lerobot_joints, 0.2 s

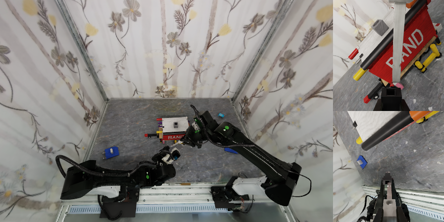R joints 43 75 76 -54 -18 75, 208 -36 245, 19 61 -77, -37 -69 -63, 15. L joints -80 70 29 3 -61 6, 194 54 160, 93 -24 -29, -37 -69 -62, 19. Camera -127 63 893, 64 -2 -77, -1 -100 1
{"right_j1.pos": 42.8, "right_j2.pos": 74.8, "right_j3.pos": 75.8, "right_j4.pos": -53.8, "right_j5.pos": -18.3, "right_j6.pos": 75.3, "right_grip.pos": 16, "left_j1.pos": -79.7, "left_j2.pos": 70.3, "left_j3.pos": 29.0, "left_j4.pos": 3.4, "left_j5.pos": -60.5, "left_j6.pos": 6.1, "left_grip.pos": 21}

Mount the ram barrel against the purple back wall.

{"right_j1.pos": 44.0, "right_j2.pos": 75.5, "right_j3.pos": 76.3, "right_j4.pos": -53.5, "right_j5.pos": -17.4, "right_j6.pos": 76.1, "right_grip.pos": 0, "left_j1.pos": -79.7, "left_j2.pos": 70.3, "left_j3.pos": 29.0, "left_j4.pos": 3.4, "left_j5.pos": -60.6, "left_j6.pos": 6.1, "left_grip.pos": 8}
